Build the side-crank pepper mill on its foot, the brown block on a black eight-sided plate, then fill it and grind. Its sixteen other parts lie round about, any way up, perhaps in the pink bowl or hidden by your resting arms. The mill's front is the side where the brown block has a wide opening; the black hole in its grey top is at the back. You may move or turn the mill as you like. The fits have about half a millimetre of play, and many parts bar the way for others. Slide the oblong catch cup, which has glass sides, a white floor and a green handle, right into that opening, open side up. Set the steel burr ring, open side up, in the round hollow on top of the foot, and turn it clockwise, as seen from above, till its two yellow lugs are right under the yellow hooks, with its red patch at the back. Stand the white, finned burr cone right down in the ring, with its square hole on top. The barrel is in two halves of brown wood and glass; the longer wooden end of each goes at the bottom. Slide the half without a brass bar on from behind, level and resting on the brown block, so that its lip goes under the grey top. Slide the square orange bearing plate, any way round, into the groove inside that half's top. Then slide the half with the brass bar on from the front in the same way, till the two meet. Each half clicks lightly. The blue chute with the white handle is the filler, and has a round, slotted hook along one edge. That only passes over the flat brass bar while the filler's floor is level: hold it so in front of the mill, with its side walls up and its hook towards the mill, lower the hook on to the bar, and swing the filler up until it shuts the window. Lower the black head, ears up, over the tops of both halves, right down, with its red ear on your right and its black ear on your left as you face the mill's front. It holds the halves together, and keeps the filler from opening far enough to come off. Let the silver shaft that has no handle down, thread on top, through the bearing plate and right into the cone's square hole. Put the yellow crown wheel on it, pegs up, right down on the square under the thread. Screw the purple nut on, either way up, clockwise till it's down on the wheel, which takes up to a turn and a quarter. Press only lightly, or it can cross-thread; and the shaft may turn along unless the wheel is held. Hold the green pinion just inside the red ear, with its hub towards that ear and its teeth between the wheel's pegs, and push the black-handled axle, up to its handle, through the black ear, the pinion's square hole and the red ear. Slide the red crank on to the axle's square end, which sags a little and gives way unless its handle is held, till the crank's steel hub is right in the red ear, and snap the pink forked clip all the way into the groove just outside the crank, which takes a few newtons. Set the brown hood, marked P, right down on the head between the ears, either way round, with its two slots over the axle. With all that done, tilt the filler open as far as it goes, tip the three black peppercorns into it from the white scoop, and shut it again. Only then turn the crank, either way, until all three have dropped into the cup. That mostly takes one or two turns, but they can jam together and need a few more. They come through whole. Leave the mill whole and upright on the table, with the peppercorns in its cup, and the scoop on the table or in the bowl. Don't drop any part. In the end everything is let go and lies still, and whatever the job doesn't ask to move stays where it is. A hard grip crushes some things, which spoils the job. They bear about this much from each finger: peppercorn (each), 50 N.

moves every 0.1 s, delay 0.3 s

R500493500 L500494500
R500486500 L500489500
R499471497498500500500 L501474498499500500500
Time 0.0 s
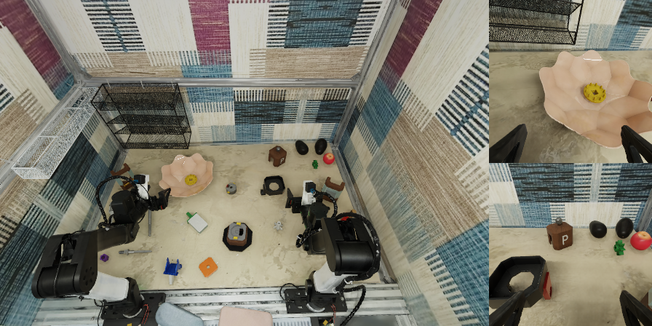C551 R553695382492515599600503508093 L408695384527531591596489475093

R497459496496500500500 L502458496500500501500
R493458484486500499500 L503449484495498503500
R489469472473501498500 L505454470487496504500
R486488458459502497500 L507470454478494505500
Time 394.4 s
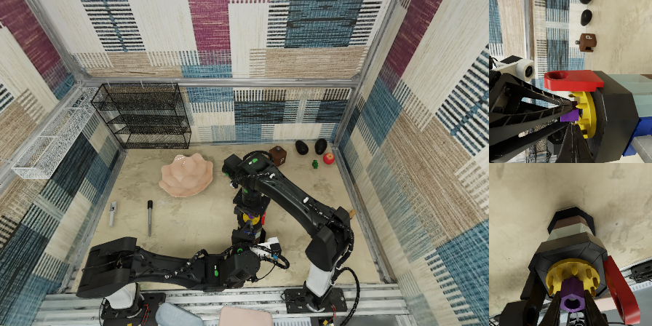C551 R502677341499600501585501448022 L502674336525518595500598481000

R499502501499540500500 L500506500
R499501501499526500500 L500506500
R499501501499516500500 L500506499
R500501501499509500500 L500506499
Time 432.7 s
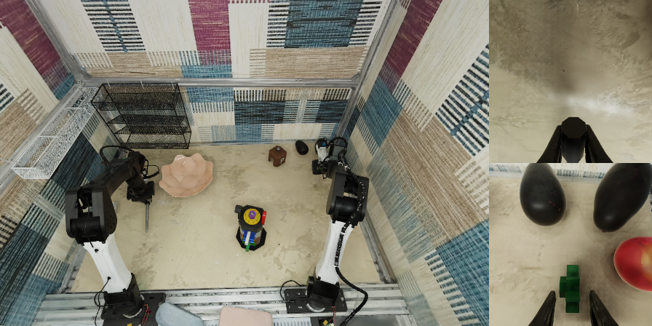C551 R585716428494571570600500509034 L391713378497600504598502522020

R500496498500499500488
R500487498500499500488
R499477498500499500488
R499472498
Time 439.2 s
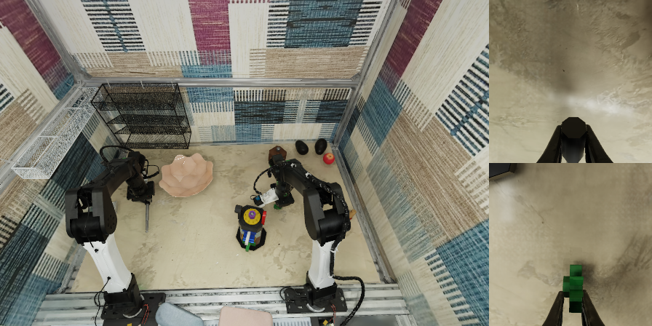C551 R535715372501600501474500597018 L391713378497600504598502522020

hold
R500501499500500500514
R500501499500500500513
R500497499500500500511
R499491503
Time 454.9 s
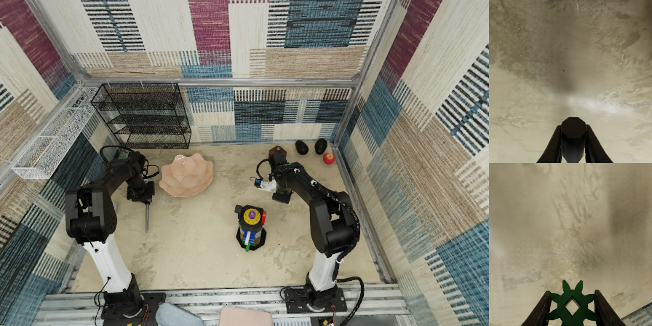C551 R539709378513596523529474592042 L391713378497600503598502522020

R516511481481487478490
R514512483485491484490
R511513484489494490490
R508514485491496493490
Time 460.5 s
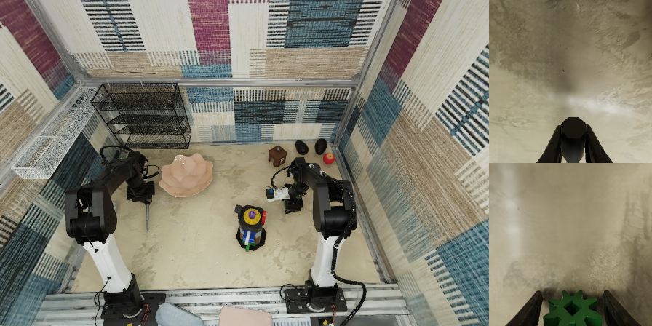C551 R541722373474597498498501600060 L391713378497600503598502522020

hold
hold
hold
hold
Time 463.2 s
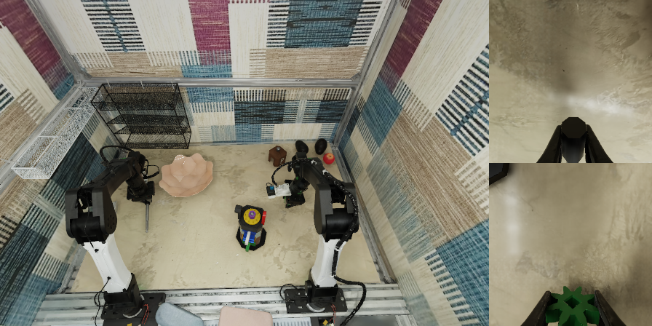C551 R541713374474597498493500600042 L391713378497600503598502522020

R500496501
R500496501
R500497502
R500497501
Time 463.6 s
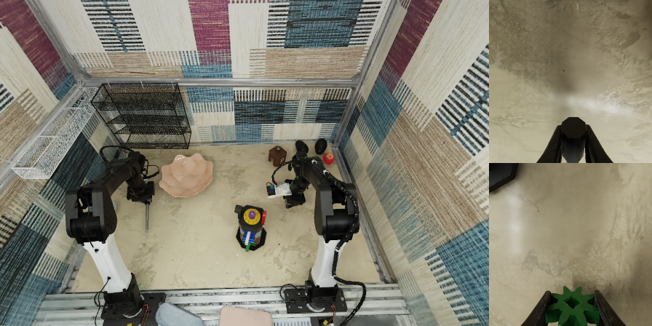C551 R541713373474597497493501600042 L391713378497600503598502522020

R500498501
hold
hold
hold
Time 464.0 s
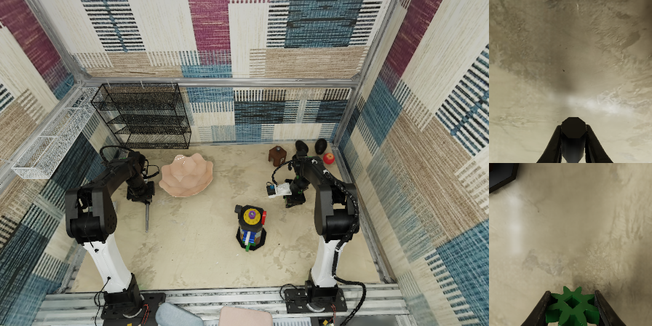C551 R541713373474597497493501600042 L391713378497600503598502522020

hold
R496493497500501501490 L507496498504497496490
R492487493 L513492497508495492490
R485471486502504502490 L529480492517489483490
R478458480502507503490 L542465493526484475490
R471448472501509504490 L554453496535479468490
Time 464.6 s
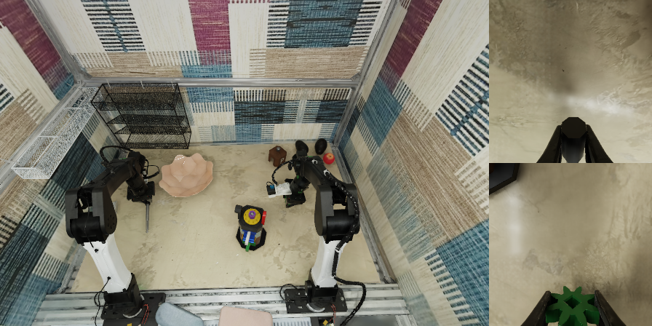C551 R541712373474597498493500600042 L392714377498600503597501522020

R468446467499511504490 L560448501540476463490
R470448467498513504490 L562449504540476461490
R471449469498514504490 L562448507540476460490
R473450469497514504490 L559445510540476460490
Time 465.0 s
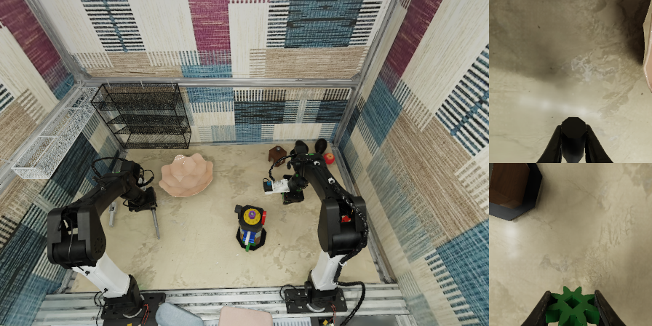C551 R535697368472596506496493600042 L403708368517596523590476535020

R474451470497514504490 L557440510541476459490
R474451471497514504490 L553436511541475459490
R475452471497515503490 L548431511541474459490
R477464473496514501490 L539431512539473462490
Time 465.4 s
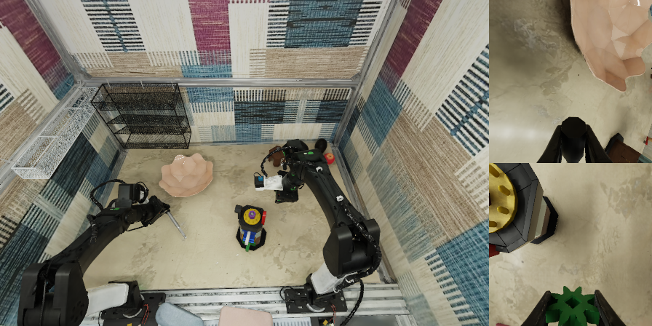C551 R524675358468594512506489599042 L424699360538569561563432538020

R480475474495514499490 L529430512537472463490
R485498478493513495490 L517432512534473466490
R488512483492512493490 L509435511531475468490
R489520488493511492490 L502442509526478472490
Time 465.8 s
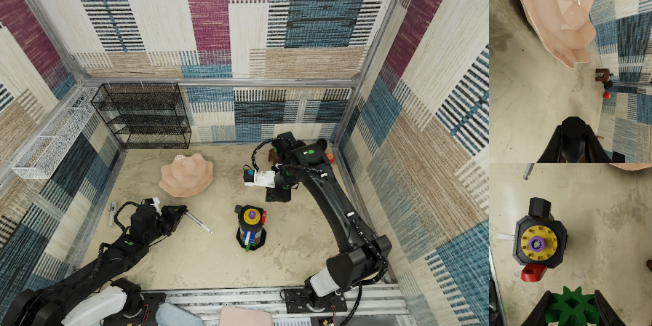C551 R515660350464592516513489598042 L442693357544542580538411526020

R490524490494510492490 L499447506523482475490
R492527494495508493490 L496453504519486479490
R493527499497507495490 L495461502516489483490
R496523504500506497490 L494468501513492486490
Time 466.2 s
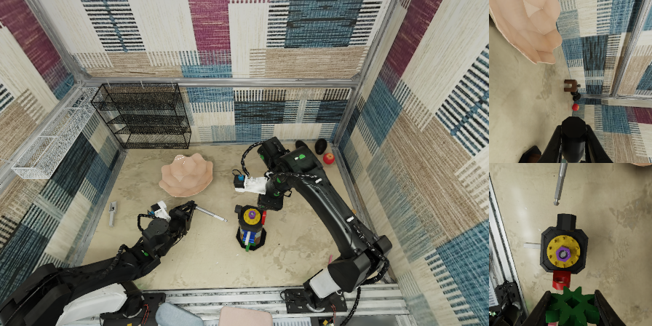C551 R510661342469594511519495598042 L450685358535517592517402511020

R496518508502505499490 L494474500510494489490
R496511510504504500490 L494479500508496491490
R495507510504503500490 L495481499507497492490
R495505510504502499490 L497483498506498493490
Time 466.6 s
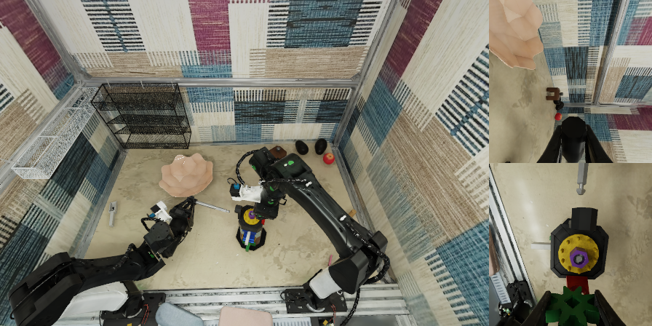C551 R509668338475597505523501597042 L451679360528504596507400503020

R496505509503502499490 L498485498505499494490
R497506508503502499490 L499487499505500494490
R497506508502502499490 L499489499504500495490
R497506507 L499491499503500497490
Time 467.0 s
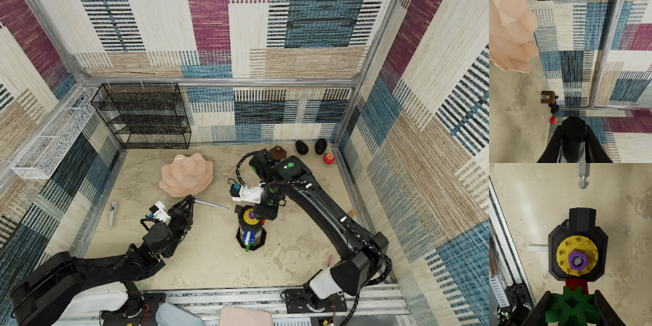C551 R509669338474596506524500597042 L450677360526501597504400500020

R498504505 L499495500
R498503503
R499503501
R499503500
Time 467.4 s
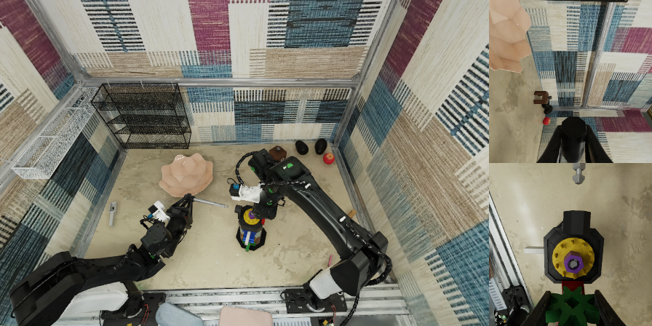C551 R509669340474596509525498597042 L449675360525497597500400497020

R500503500
hold
hold
hold
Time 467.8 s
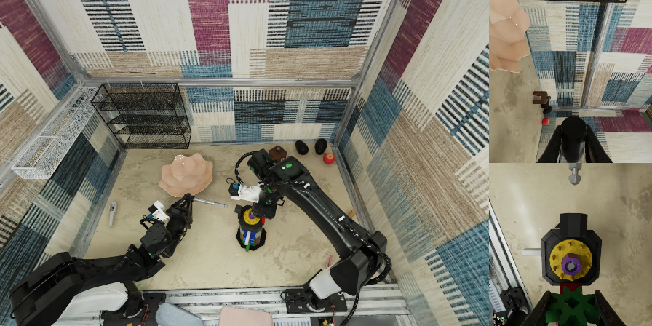C551 R508670341475596509525497597042 L449674360525496597499400496020

L500502500
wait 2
R500504500 L504502499
R500507500 L507502499
R499511501 L512501498
R499512502 L515501497
R498511502 L515497498501500500490
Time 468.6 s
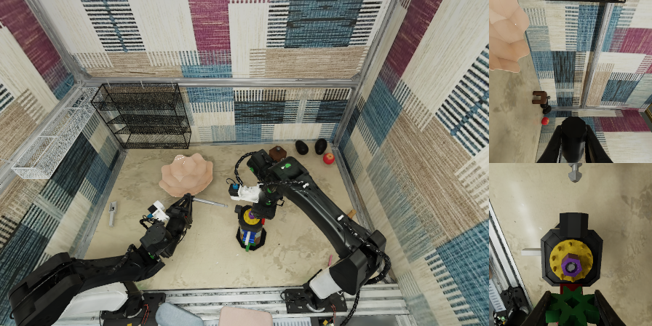C551 R508671340476597508525499597042 L450674359526496597499400496020

R498508503 L513493500503499499490
R498501503503500502490 L508491502503499498490
R498496502504500502490 L505491502503499498490
R499497501503500501490 L503490502503499498490
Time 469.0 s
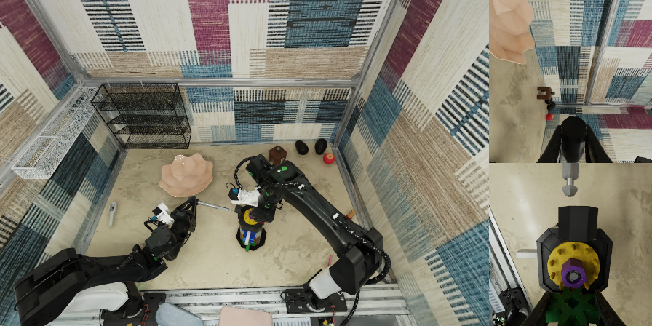C551 R509676340477597506525500597042 L454677358527499596501400498020

R500497500 L503491502503499499490
R500496500 L503491502503499499490
R500497500 L504492502
R500497500 L503493501
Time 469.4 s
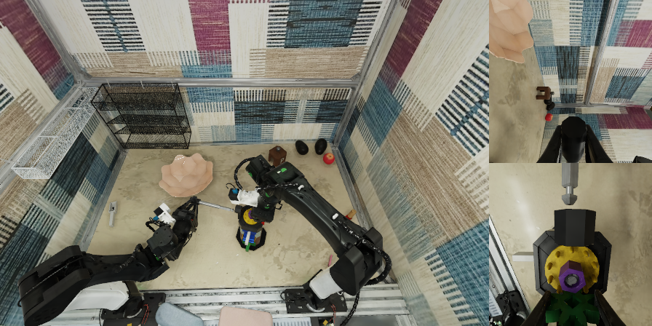C551 R508677341477597507525499597042 L454676358526498596501400498020

R500497500 L502496500
R500497500
R500497500
R500498500
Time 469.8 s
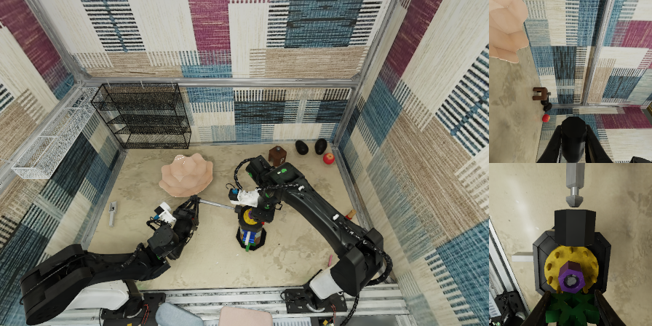C551 R508677341477597508525498597042 L455675358526496596500400496020

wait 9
R500498500
hold
hold
hold
hold
hold
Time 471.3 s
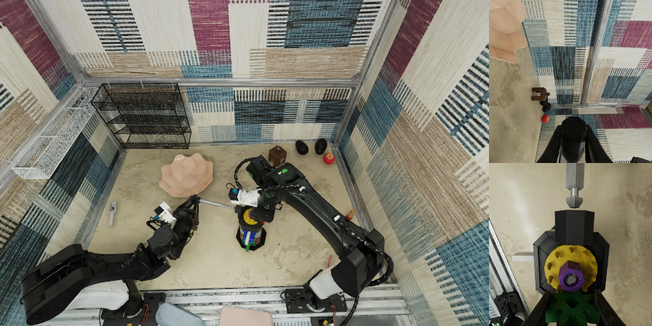C551 R508676341476597509525497597042 L455674358526495597500400495020

hold
L500501500501500500490
L500501500502500500490
hold
L498498499
L498498499
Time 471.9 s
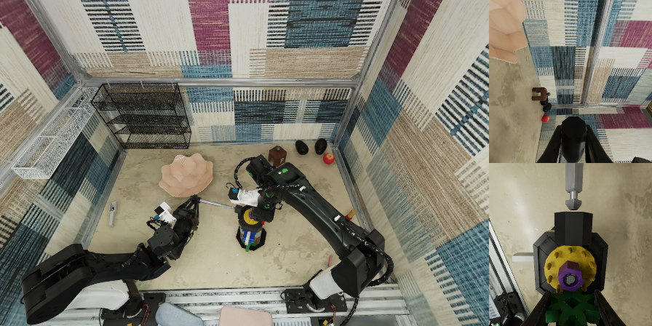C551 R508676341476597509525497597042 L455675358526495597500400495020

L498500499
L498502499
L498504499
L498505499
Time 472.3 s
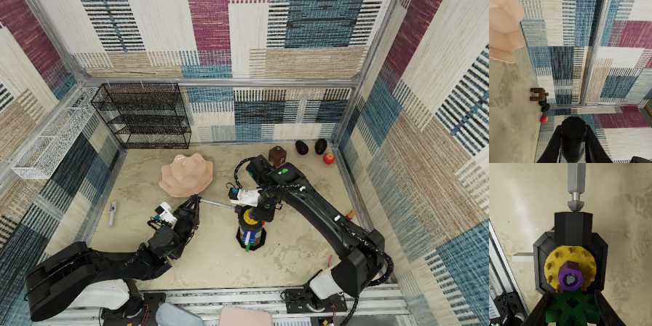C551 R508676341476597509525497597042 L456674358526493596499400493020

L499503500
hold
hold
hold
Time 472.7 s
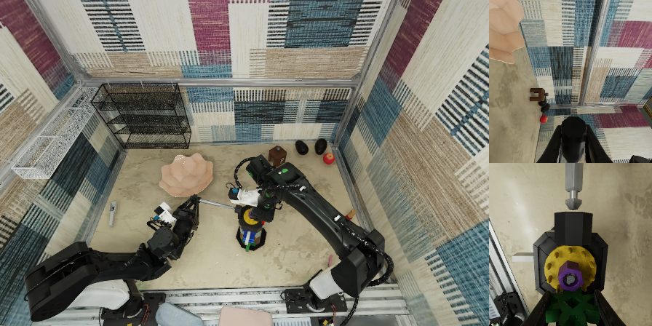C551 R508676341476597509525497597042 L455674358526493596499400493020

L501501500
L502501500500499501490
L505501499
L508500499
L513497497
L517494497
L524492496502501498490
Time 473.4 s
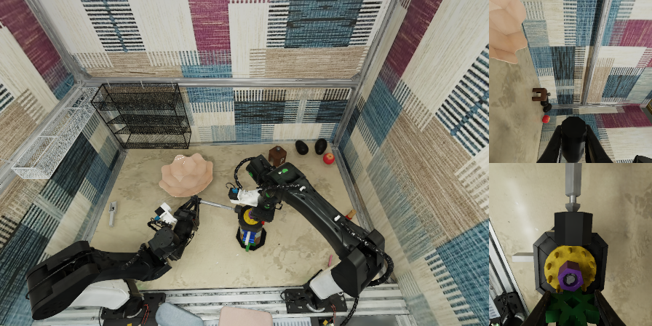C551 R508676341476597509525497597042 L456676358525494597501400494020

L530492494502503498490
L534492493502505499490
R498499501 L537492491502506499490
R496499502 L541493489502509499490
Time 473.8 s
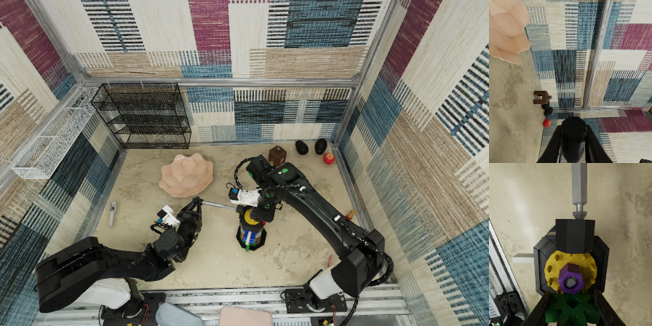C551 R508676341477597509525497597042 L457676357520495598501400494020

R495499502 L545493487502511499490
R494499503 L547493486502514499490
R493499502500500503490 L549491485502516498490
R493499502 L540490489502515498490
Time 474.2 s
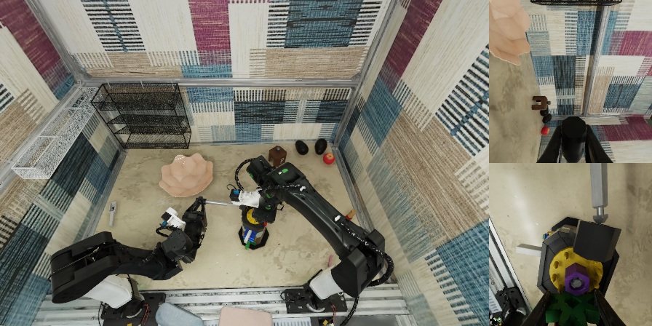C551 R510676340479598508526497597042 L460677357511495599502400494020

R493499502 L539489489502516498490
R493499503 L538489489502517498490
R493499502 L538490489502517498490
R493499502 L539490489502518498490
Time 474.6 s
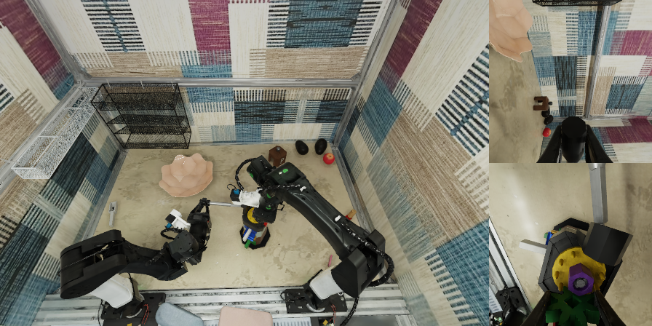C551 R510676340479598508526497596042 L463677356510495599503400495020

R493499503 L538490489502518498490
R494499502 L539490489502518498490
R494499502 L539490489502518498490
R494499502 L539490489502518498490
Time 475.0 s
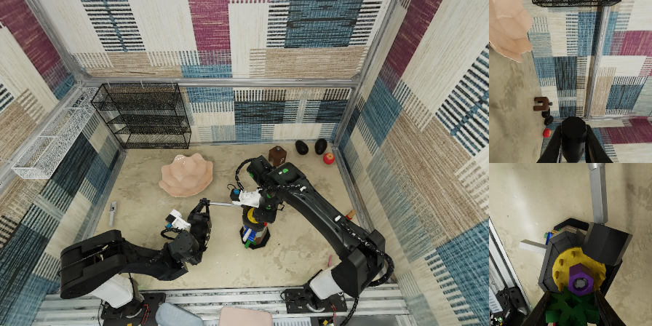C551 R510676340479598508527497596042 L463677356509495599503400495020

R494499502 L539490489502518497490
R495499502 L539490489502518497490
R495499502 L539490489503519497490
R495499502 L539490489503519497490
R495499502 L538490490503519497490
R495499502 L538490489503519497490
R495499502 L538490489503519498490
R495499502 L538490489503519497490
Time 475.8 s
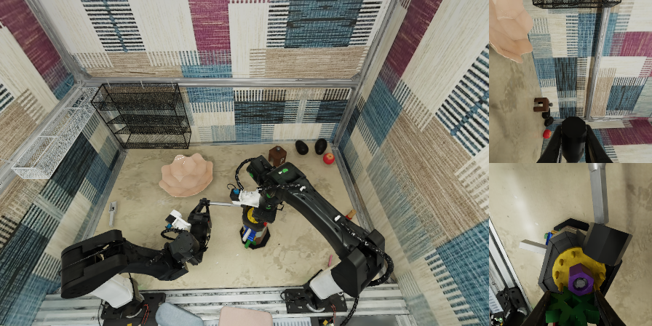C551 R510676340479597508527497596042 L463677356508495600503400495020

R495499502 L500500500500500500490
R495499502
R495499502 L502500499
R497500502 L503499499
R497500502 L504499499
R497500501 L504500499
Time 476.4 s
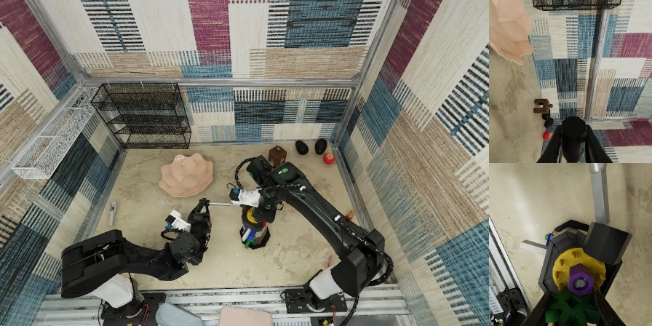C551 R509676340478597508526498596042 L462677356507495600503400495020

R498500501501502501490 L504499499
R499500501501504501490 L504499499
R500500501501507501490 L504499499
R501500501501509501490 L504499499
R502500501501511501490 L504499499
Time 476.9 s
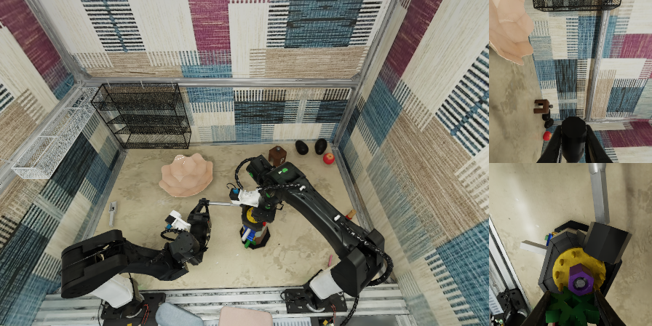C551 R509676340478597508527498596042 L462677356507495600503400495020

R503499501502512501490 L504500499
R504499501503512501490 L504500499
R505499501503512501490 L504500499
R506499502503512500490 L504500499
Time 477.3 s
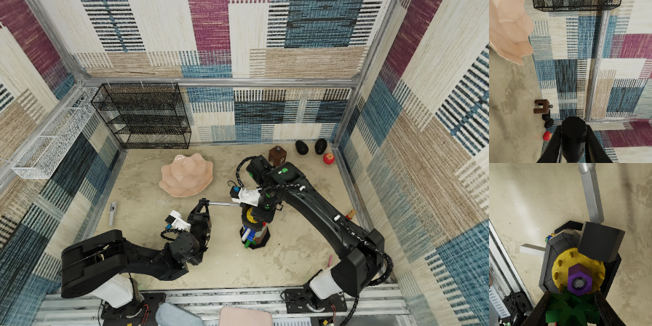C551 R509676340478597508535500594042 L462677356507495600503400495020

R507499503504512500490 L503500500
R508499503504512499490 L503500500
R508499503504512499490 L503500500
R508499503504509498490 L503500500
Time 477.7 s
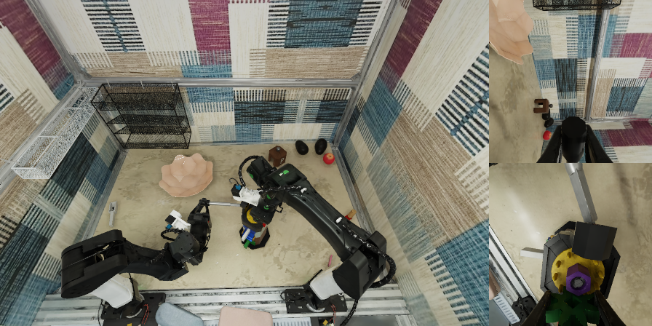C551 R509676340477597510544502590042 L462677356507495600503400495020

R509499503505506498490 L503500500
R509499503505504497490 L502500500
R509499504505503497490 L502500500
R509499504505503497490 L502500500
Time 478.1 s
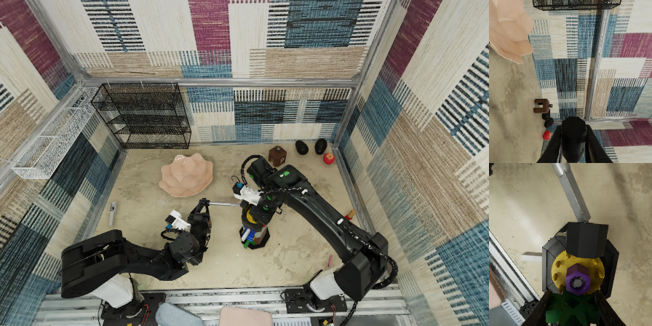C551 R509676340476597511551503586042 L463677356507495600503400495020

R508499504505502497490
R508499504504502497490
R508500503502502497490
R507501502501502497490
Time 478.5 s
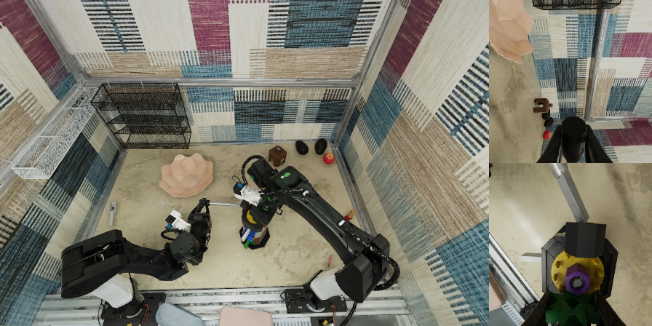C551 R509676340476596513552502585042 L463677356507495600503400495020

R507502502500501497490
R506502501500501497490
R506502500500501497490
R505502499
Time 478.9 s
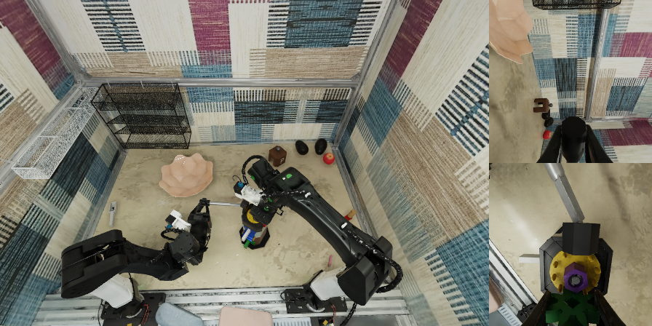C551 R509675340476596516553499585042 L463677356508495600503400495020

R504502497
R504503497
R504502497
R504502497
